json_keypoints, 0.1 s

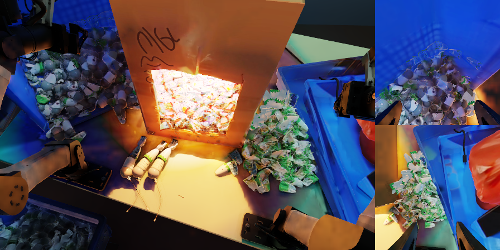R 260 -343 664, 46 4 -89, 10 -100 1, 50. L 270 361 687, 86 4 -51, 3 -100 -2, 92. Camera -131 -88 1107, 47 15 -87, 30 -95 0
{"right": {"points": [204.6, -347.5, 770.1, 256.2, -307.7, 663.4, 263.1, -377.6, 663.8]}, "left": {"points": [167.1, 357.0, 749.0, 271.6, 305.3, 686.2, 268.4, 417.4, 688.7]}}

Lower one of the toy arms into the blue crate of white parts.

{"right": {"points": [168.9, -323.0, 750.2, 205.3, -273.3, 641.9, 232.7, -334.5, 643.8]}}
